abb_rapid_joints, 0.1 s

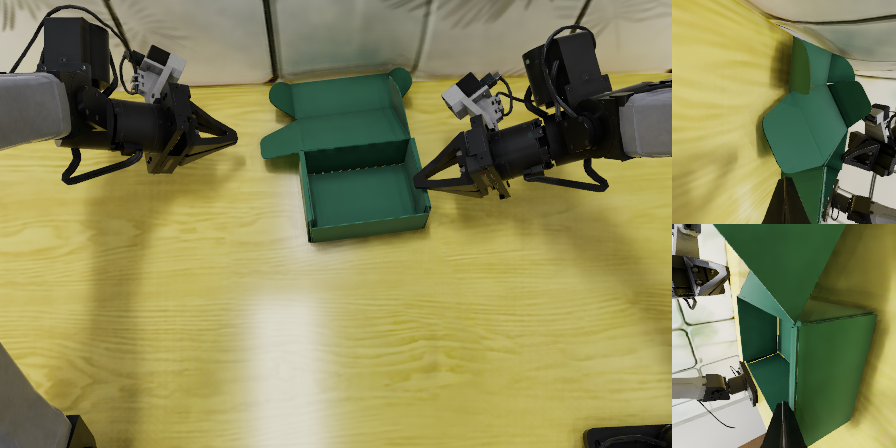R joints 17 108 58 -13 -57 27, 321 -64 70, 0 87 -49, 4 -49 -87, 0. L joints 0 112 65 -18 54 -24, 397 177 64, 23 -80 -55, 7 -55 83, 0. Camera 5 65 635, 42 -3 -91, -5 -100 1
T_ROB_R: MoveAbsJ [16.6,108.5,57.5,-12.8,-56.6,27.2], vmax, fine, tool0;
T_ROB_R: g_MoveTo 0.0;
T_ROB_L: MoveAbsJ [0.0,112.1,64.6,-18.2,53.9,-23.6], vmax, fine, tool0;
T_ROB_L: g_MoveTo 0.0;

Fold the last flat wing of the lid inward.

T_ROB_R: MoveAbsJ [16.5,108.5,57.5,-13.4,-55.7,27.5], vmax, fine, tool0;
T_ROB_L: MoveAbsJ [-0.4,111.8,60.8,-12.5,55.2,-25.3], vmax, fine, tool0;
